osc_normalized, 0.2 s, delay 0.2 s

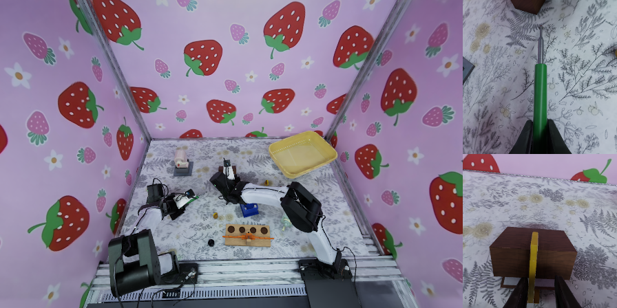R 402 69 96, 84 0 -54, 4 -100 7, 27. L 278 282 61, 50 -41 -76, -82 -50 -26, 13. Camera -128 76 911, 64 -2 -77, -3 -100 0

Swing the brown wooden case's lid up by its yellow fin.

[0.022, -0.013, 0.004, 0.014, -0.216, -0.013, 0.37, 0.000, 0.000, 0.000, 0.000, 0.000, 0.000, 1.00]
